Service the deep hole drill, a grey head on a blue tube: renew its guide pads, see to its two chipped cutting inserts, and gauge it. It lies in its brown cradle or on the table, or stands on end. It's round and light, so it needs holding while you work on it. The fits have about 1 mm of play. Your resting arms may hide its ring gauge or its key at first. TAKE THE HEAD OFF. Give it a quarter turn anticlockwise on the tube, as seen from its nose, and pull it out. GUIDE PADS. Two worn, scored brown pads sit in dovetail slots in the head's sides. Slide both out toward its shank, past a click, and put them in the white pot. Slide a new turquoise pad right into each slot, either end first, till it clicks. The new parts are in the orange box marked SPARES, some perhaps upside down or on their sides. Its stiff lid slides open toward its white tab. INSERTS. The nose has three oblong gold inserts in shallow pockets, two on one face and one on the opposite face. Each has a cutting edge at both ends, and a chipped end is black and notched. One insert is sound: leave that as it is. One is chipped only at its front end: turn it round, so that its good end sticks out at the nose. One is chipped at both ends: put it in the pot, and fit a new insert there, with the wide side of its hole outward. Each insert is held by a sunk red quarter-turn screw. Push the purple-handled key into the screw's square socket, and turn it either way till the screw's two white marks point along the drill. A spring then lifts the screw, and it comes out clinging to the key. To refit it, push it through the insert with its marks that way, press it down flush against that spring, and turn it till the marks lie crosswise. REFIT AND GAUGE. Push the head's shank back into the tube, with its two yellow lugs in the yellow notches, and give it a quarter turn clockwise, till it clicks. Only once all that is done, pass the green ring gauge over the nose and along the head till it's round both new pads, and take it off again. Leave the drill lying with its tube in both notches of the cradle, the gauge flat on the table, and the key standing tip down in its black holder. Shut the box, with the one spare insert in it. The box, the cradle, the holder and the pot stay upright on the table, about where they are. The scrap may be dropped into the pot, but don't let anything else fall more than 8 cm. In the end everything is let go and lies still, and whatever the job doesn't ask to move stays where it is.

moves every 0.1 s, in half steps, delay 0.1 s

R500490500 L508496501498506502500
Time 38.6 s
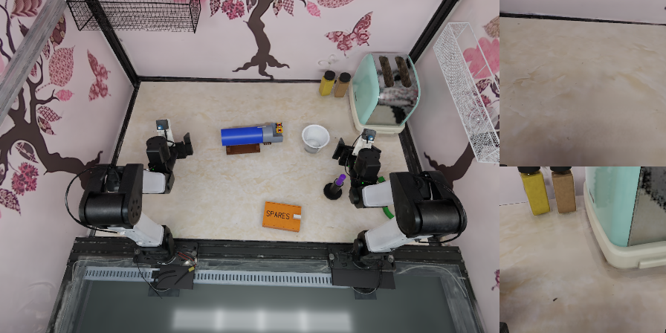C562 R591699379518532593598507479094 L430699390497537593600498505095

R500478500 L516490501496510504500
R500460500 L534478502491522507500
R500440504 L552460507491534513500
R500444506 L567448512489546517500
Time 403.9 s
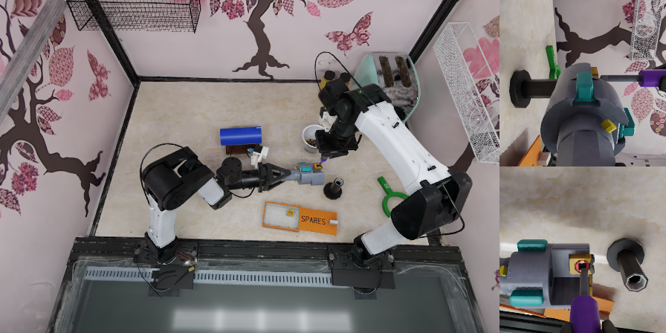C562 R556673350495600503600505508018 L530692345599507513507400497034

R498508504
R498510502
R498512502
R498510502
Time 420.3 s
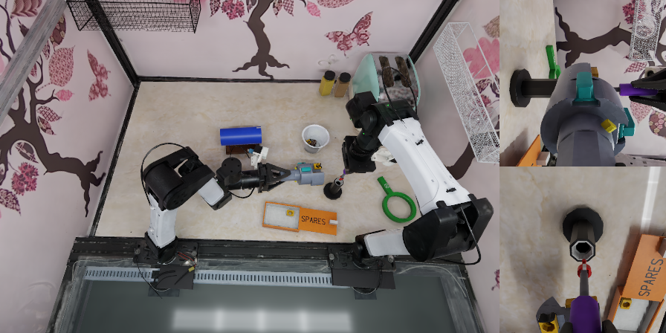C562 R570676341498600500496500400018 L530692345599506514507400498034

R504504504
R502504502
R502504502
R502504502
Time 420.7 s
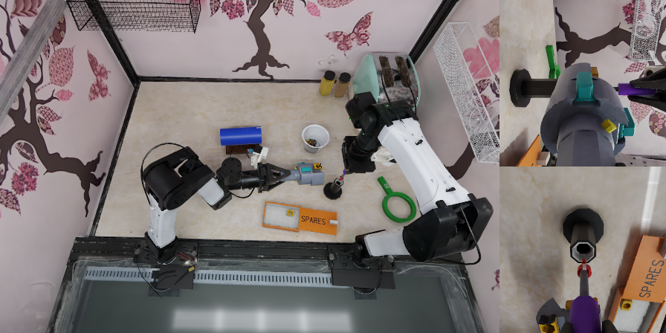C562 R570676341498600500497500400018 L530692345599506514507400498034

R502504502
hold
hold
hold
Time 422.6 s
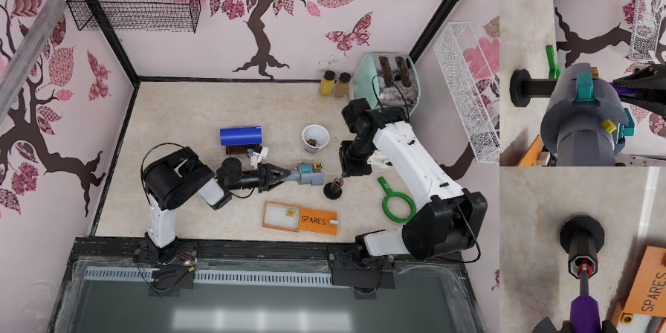C562 R571683341500600498499498400018 L530692345599506514507400498034

R498496500
R498496498
R498496498
R498496498
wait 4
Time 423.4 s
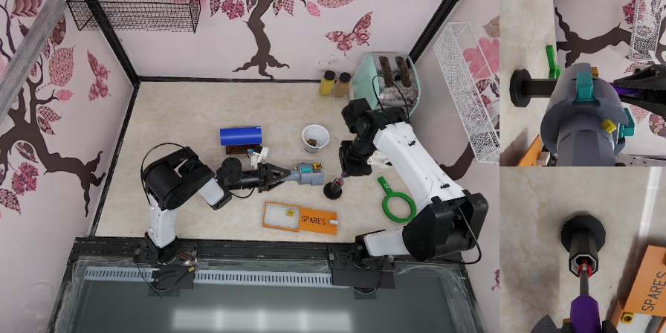C562 R570682341499600499499499400018 L530692345599506514507400498034

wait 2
R500502500
R500504500
R500508500
R500510502
R500510502
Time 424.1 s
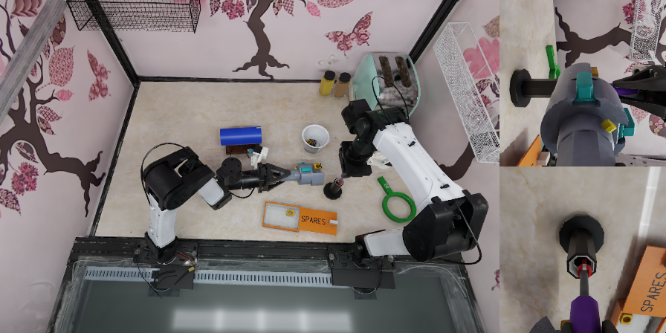C562 R571683341500600498499498400018 L530692345599506514507400498034

R498510504
R498510504
R498510506
R500510504
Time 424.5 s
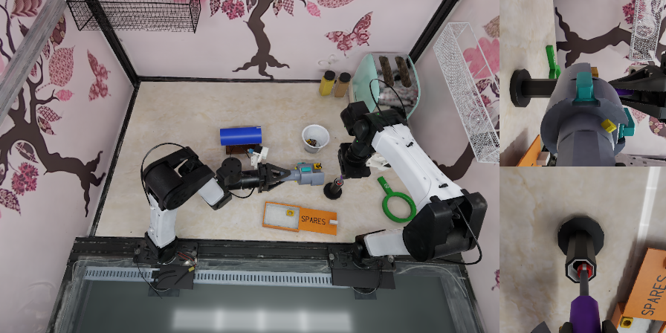C562 R570685341500600498499498400018 L530692345599506514507400498034

R500512504
R500512504
R500514504
R500514504
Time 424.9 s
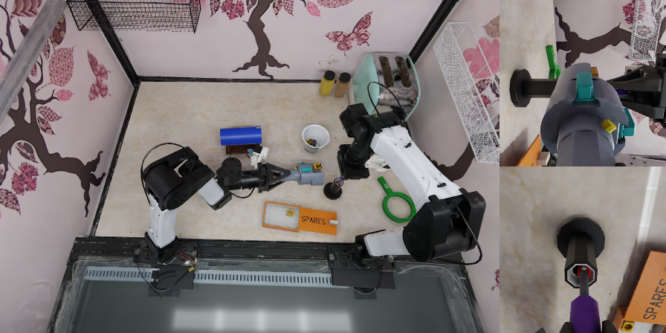C562 R570687341500600498499498400018 L530692345599506514507400498034

R500520504
R500522504
R500524504
R500520504
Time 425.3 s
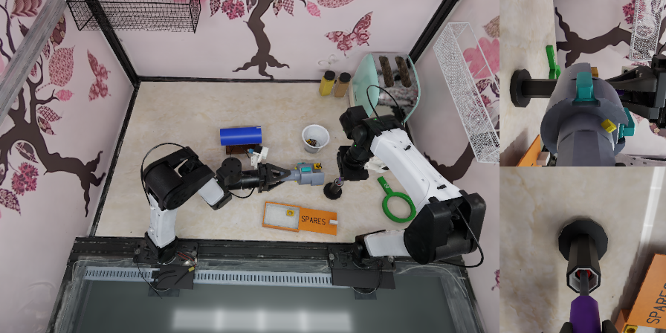C562 R570689341499600500499500400018 L530692345599506514507400498034

R500520502
R500522502
R500524502
R500522502
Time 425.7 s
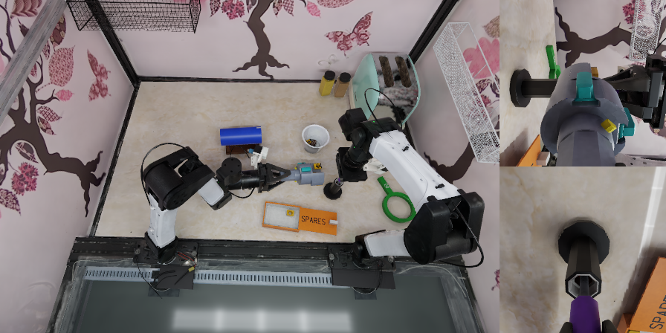C562 R570691341499600500499500400018 L530692345599506514507400498034

R500522502
R500524502
R500522502
R498522502
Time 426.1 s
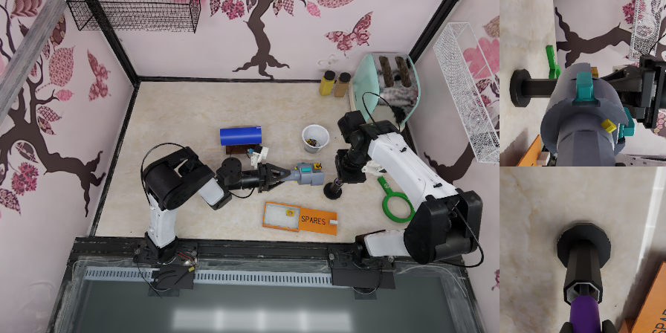C562 R571693341499600501499501400018 L530692345599506514507400498034

R498522502
R498524502
R500524502
R500520502
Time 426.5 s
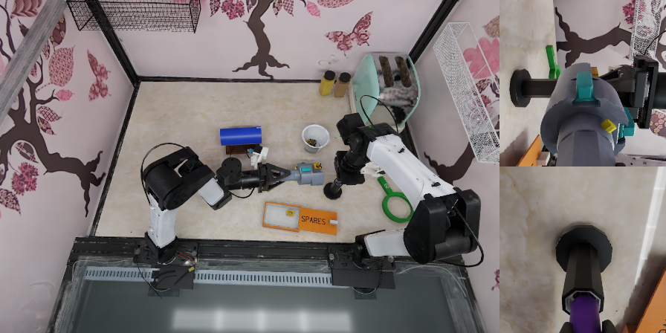C562 R570696341499600501499501400018 L530692345599506514507400498034

R500516502
R500512502
R500510502
R500510500
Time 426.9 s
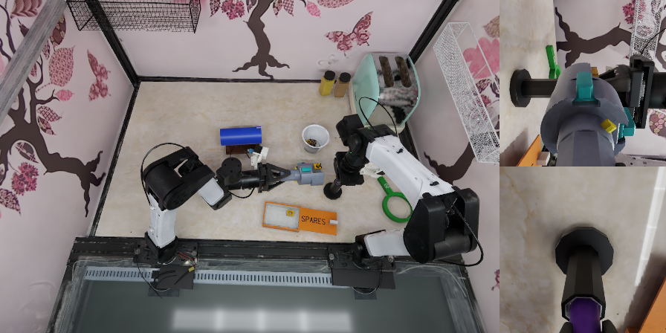C562 R570697341499600501499501400018 L530692345599506514507400498034

R500510500
R500508500
R500504500
hold
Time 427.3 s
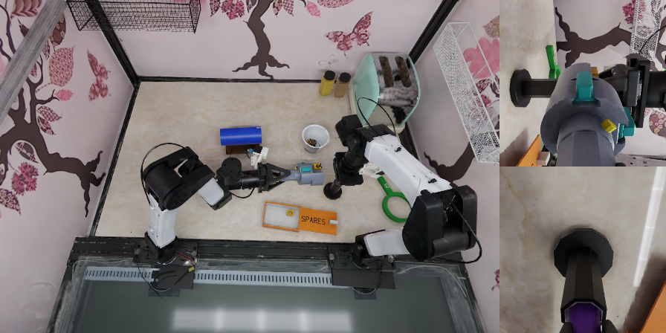C562 R570698341500600499499499400018 L530692345599506514507400498034

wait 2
R500500500498502502518
R500500500498500502518
R498500500498500502515
hold
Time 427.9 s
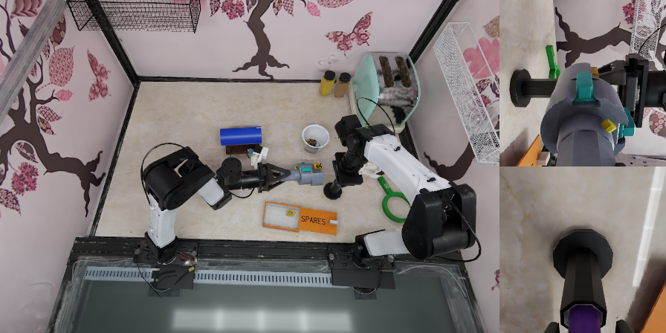C562 R570698341500600499499499400034 L530692345599506514507400498034

R498496500
hold
hold
hold
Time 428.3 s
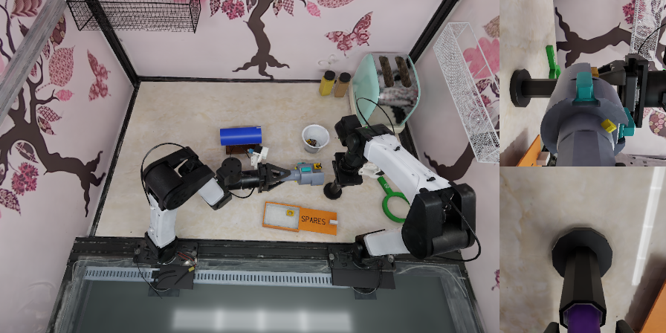C562 R570698341499600498499498400034 L530692345599506514507400498034

hold
hold
hold
hold
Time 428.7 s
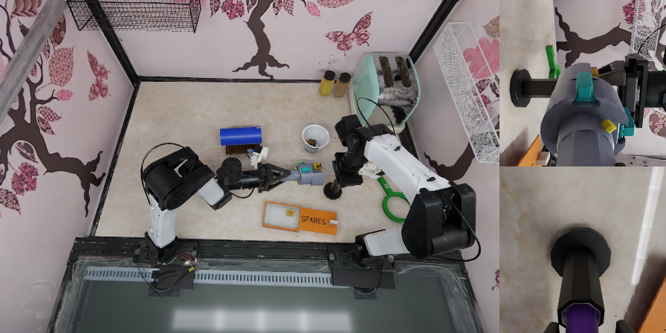C562 R570698341499600498499498400034 L530692345599506514507400498034

hold
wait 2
R500490500
R500480500
R500456500
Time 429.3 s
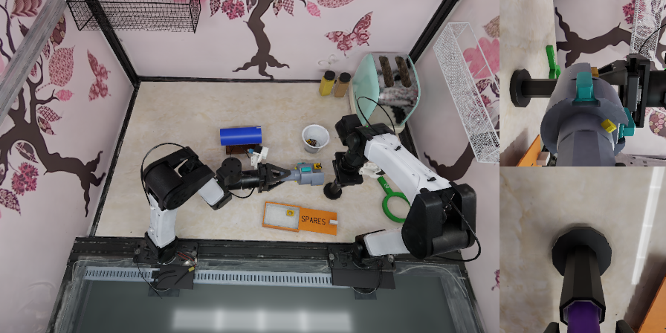C562 R570697341499600498499498400034 L530692345599506514507400498034

R500438498
R493428488500490498500
R487428477498482498500
R478438463496468498500 L498498496500504500490
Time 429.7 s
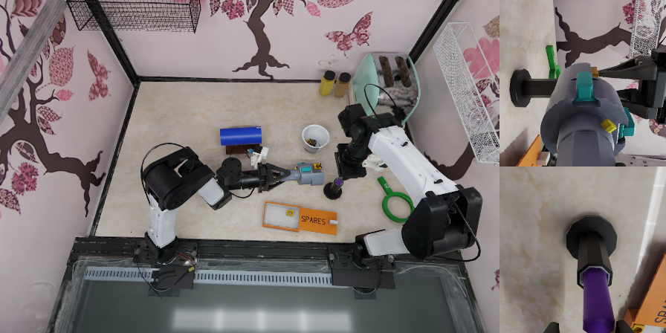C562 R569688343498600500500500400034 L530692345599506514507400498034

R469444456496456498500 L497498492500508500490
R463452451496448496500 L489494479500520498490
R463458451496446496500 L482490469500530498490
R465464456498446496500 L473484456498540498490
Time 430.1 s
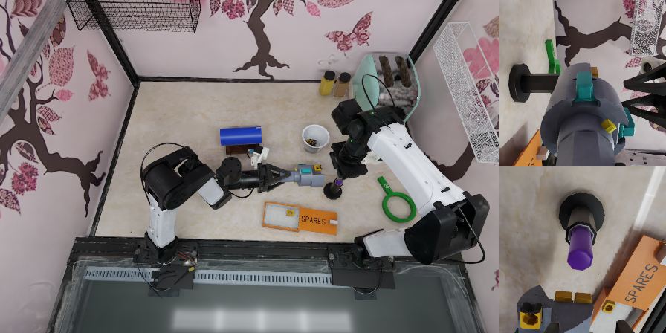C562 R564679338499600499522499402034 L529692344599506509507400498034

R467466458500446496500 L470478444498548496490
R467472460500446498500 L468476434498554496490
R466474462502446498500 L469480430496556496490
R466480462502446498500 L466482432494554498490
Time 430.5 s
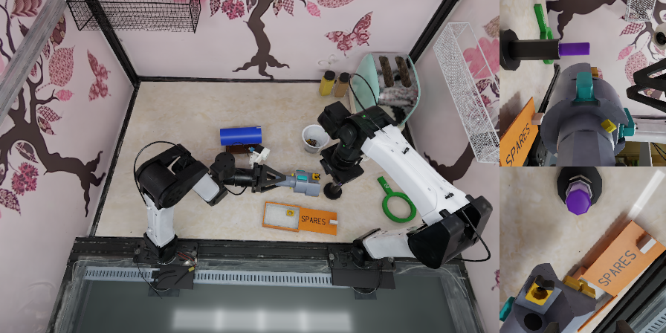C562 R557674332499600498548498412034 L525690338599504490504400497034

R464484464502444498500 L466480436494552498490
R464488466502444498500 L471482448496542498490
R464492468504444498500 L479484461496534498490
R466498470504448498500 L488488475496522498490
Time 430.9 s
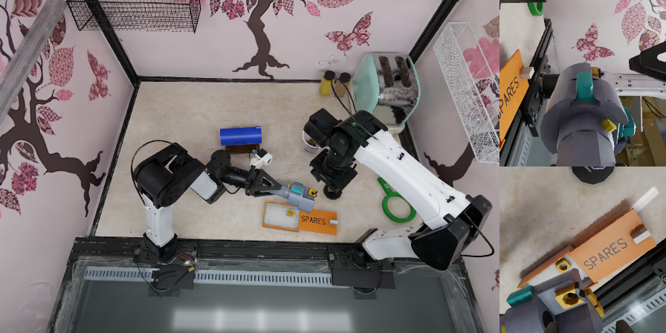C562 R551673326500600497571498429034 L521688330595502468501400498034

R470502474504454498500 L493492488496514500490
R477504482504464498500 L496496498496506502490
R485510489504472498500 L498502504494502504490
R488514493504478498500 L500502506494500504490
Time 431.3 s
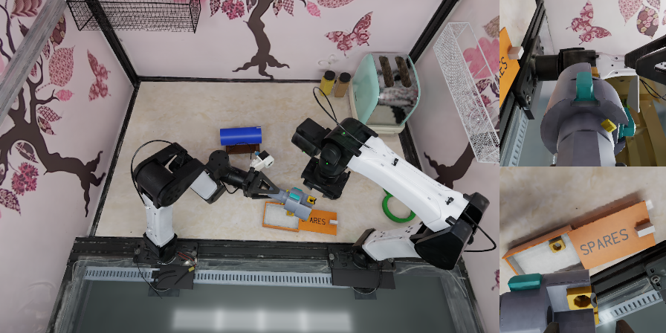C562 R546672322501600497585498447034 L520686327592501460499400497034

R490520495504482498500 L499502508494500504490
R490524497504484498500 L502502506
R494524500504488498500 L502502504
R496524504506492498500 L500504502
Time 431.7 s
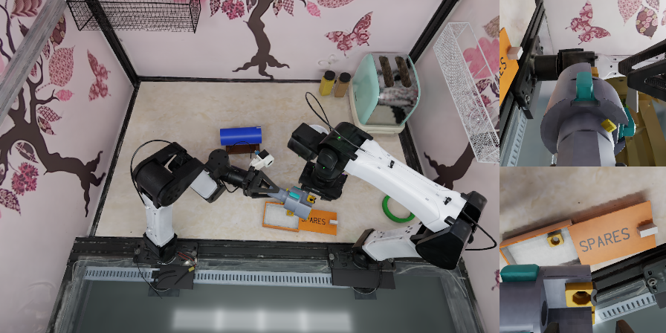C562 R544674320501600497589497454034 L520685328592500460499400497034

R496520504506494498500 L500506500
R498514504506496500500 L500506500
R498508504506496500500 L500504500
R500508504506496500500
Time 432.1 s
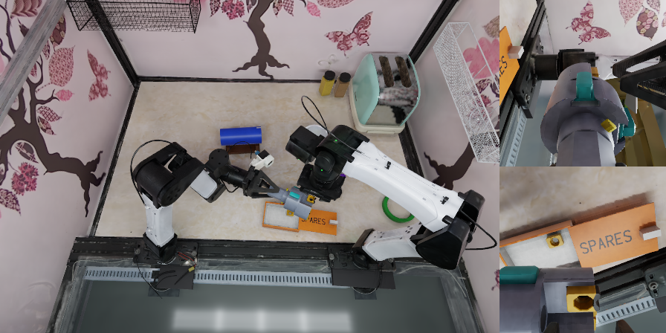C562 R544676320502600497589497455034 L520686328592501460500400499034

R500508504
R500508504
R500504502
hold
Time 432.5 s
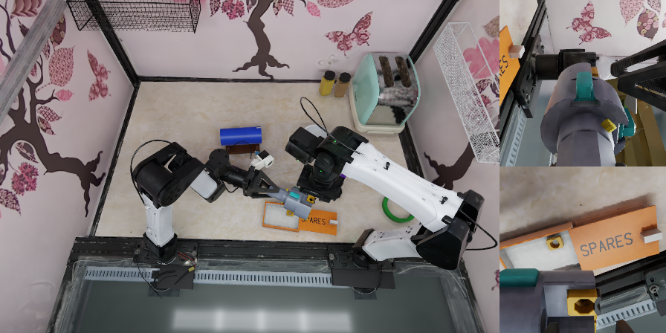C562 R544677320502600498590497456034 L520686328592501460501400499034

hold
hold
hold
hold
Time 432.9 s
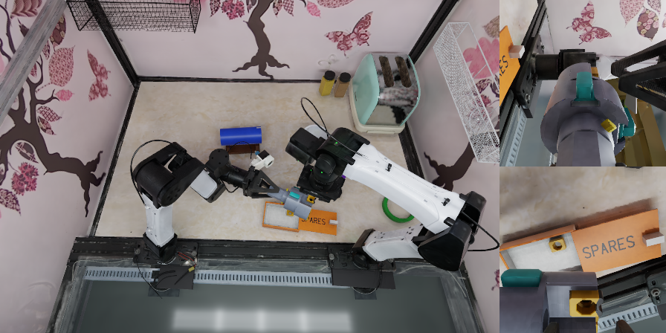C562 R544677321502600500590499457034 L520686328592501460501400499034

R500504498
R500506496
R500510496
R498512496
R498512496498500502500
R498512498
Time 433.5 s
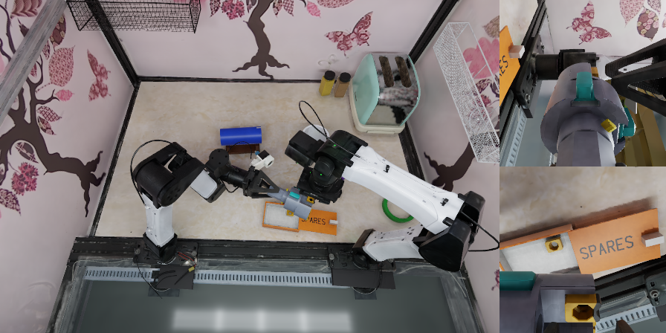C562 R544679320502600499590497457034 L520686328592501460501400499034

R496512498
R496510498
R496508500
R496502500
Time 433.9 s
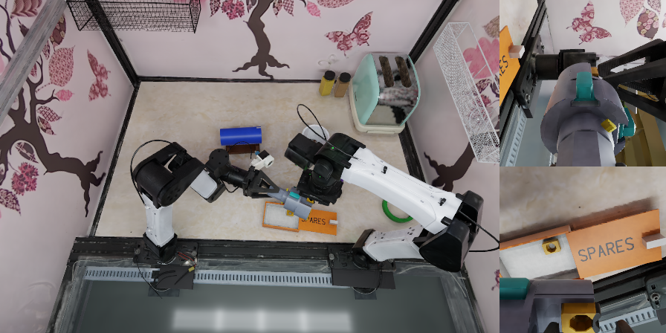C562 R544681320503600499591497458034 L520686328592501460501400499034

R496500500
hold
hold
hold
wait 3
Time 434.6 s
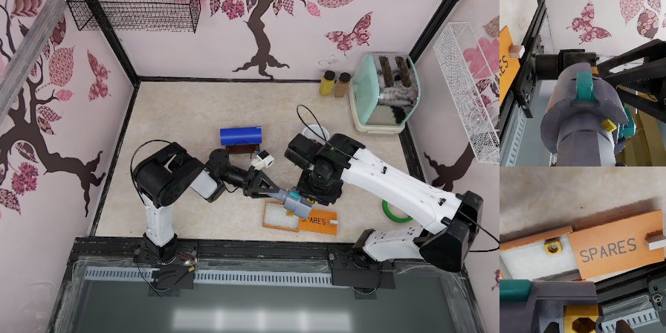C562 R544681320502600499591498458034 L520686328592501460501400499034

hold
hold
hold
hold
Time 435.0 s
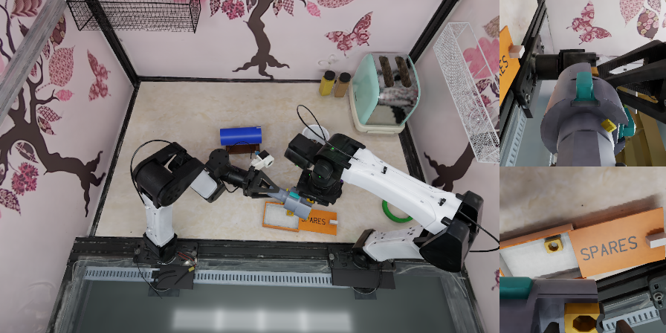C562 R544681319501600498591498458034 L520686328592501460501400499034

R500500500
R500502500
R500504500
R500508500
R500510500
R500512500
R500512500
R500512500
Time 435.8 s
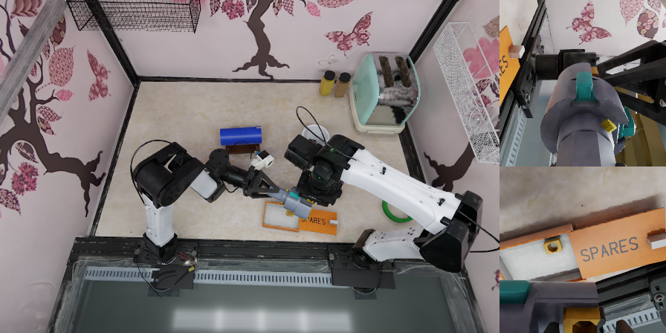C562 R544682319501600498591498458034 L520686328592501460501400499034

R500508500
R500506502
R500504502
R500504500
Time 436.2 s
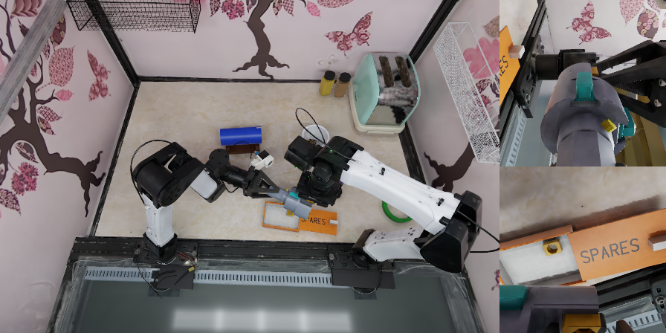C562 R544683319501600498591498458034 L520686328592501460501400499034

hold
hold
R500502500500502500466
R500502500500500500466
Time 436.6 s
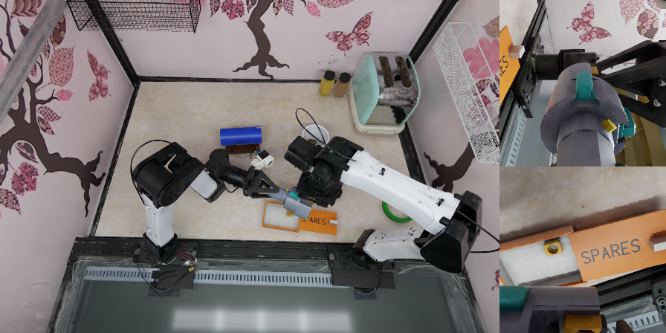C562 R544684319501600499591498458029 L520686328592501460501400499034

R502502500500500500479
R500502500500500500479
R500502498500500500479
R500494500
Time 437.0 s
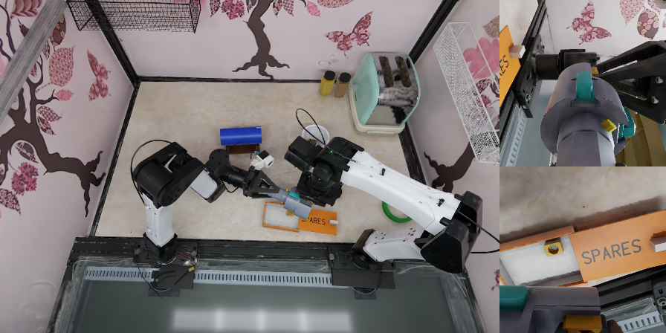C562 R544684319501600499591499458023 L520686328592501460501400499034

R498488502
R498482502
R498476502
R498464502
R500454502
R502446500
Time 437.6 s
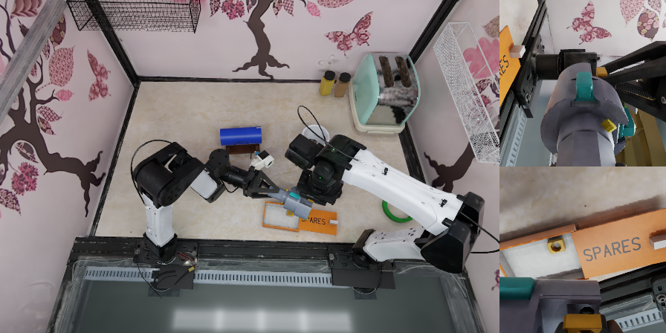C562 R543681320500600500591500458023 L520686328592501460501400499034

R504446498
R504460494496500494490
R506472494495500492490
R506486496495474492490
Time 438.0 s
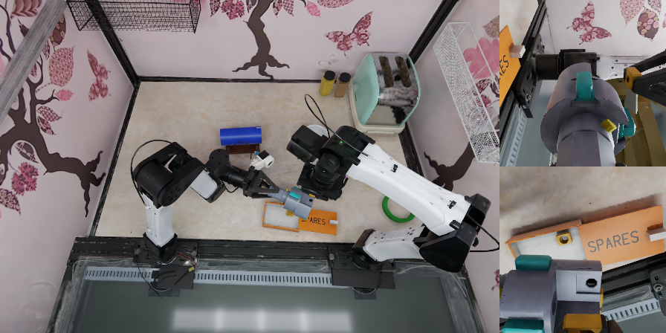C562 R543673320499600501591501458023 L520686328592501460501400499034

R504492498496448494490
R502494500498408496490
R500494500498378496490
R500494502498358498490
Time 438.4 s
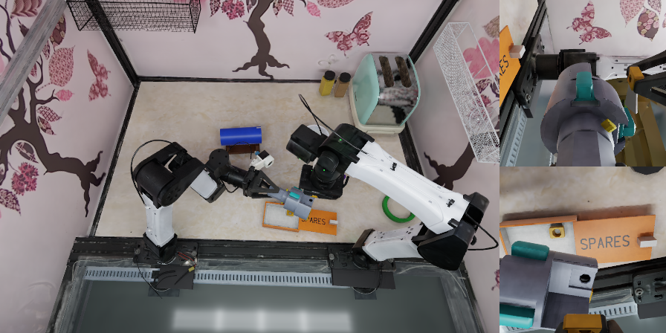C562 R544673319501600499598499481023 L520686328592501460501400499034

R498494502500348498490
R498494504500342498490
R498494504500340498490
R498494504500338498490
